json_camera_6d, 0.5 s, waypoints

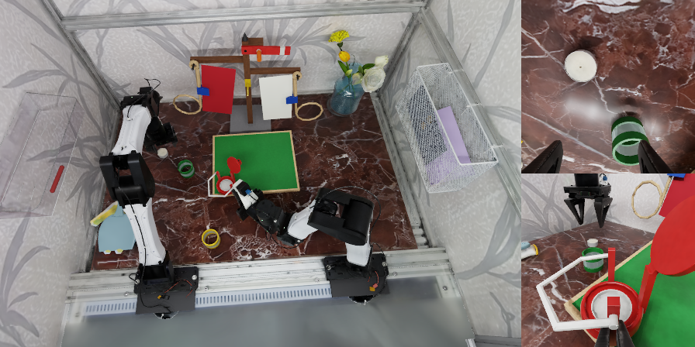R -87 58 955, -70 -54 47, 70 -64 31, 8. L -346 -96 1045, 0 42 91, 92 -35 16, 64. Camera 987, -1 -45 -89
{"right": {"position": [-0.087, 0.058, 0.955], "rotation": [-0.132, -0.544, -0.829, 0.700, -0.643, 0.310], "gripper": 0.008}, "left": {"position": [-0.346, -0.096, 1.045], "rotation": [-0.382, -0.840, 0.386, 0.924, -0.348, 0.157], "gripper": 0.064}}

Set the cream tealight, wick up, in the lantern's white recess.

{"right": {"position": [-0.088, 0.059, 0.954], "rotation": [-0.135, -0.542, -0.830, 0.697, -0.647, 0.309], "gripper": 0.000}, "left": {"position": [-0.375, -0.107, 1.076], "rotation": [-0.333, -0.841, 0.426, 0.943, -0.303, 0.139], "gripper": 0.065}}
